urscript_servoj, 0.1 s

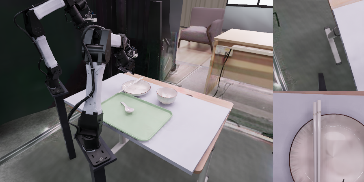R joints 44 116 98 -43 13 21, 386 15 129, 49 17 -85, 34 -94 1, 46. L joints 13 78 99 -85 7 11, 274 355 301, 44 -1 -90, 1 -100 2, 92. Camera -160 -867 578, 49 72 -49, 83 -56 0
servoj([0.7640, 2.0277, 1.7105, -0.7583, 0.2268, 0.3650]) # right
rq_move(126) # right
servoj([0.2269, 1.3637, 1.7192, -1.4899, 0.1195, 0.1975]) # left
rq_move(0) # left

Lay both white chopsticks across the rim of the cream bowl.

servoj([0.7552, 2.0767, 1.7187, -0.7591, 0.2060, 0.3660]) # right
rq_move(125) # right
